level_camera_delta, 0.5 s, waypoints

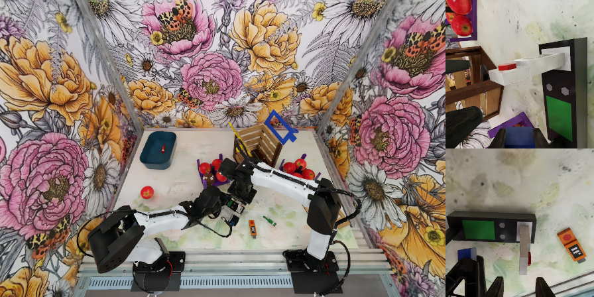R 84 763 348, -1 100 0, 85 1 -53, 29. L 35 794 369, 61 59 53, -43 81 -41, 24. Camera 879, 1 77 64, 100 -1 0

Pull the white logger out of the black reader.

R504522500500500500499 L495540500500500500494
